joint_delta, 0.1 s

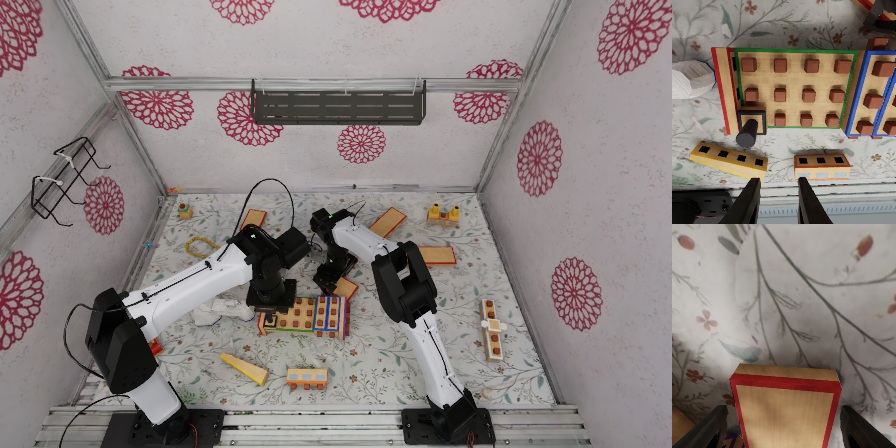R joints 32 135 111 -69 -6 -24, 363 -50 21, -9 7 -99, 83 -55 -12, 82. L joints -44 99 87 -78 1 -42, 221 82 147, 1 -1 -100, -6 -100 1, 28. Camera -130 -65 890, 63 1 -77, 0 -100 -1

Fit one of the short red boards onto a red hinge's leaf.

R500500500500500500460 L500500500500500500499
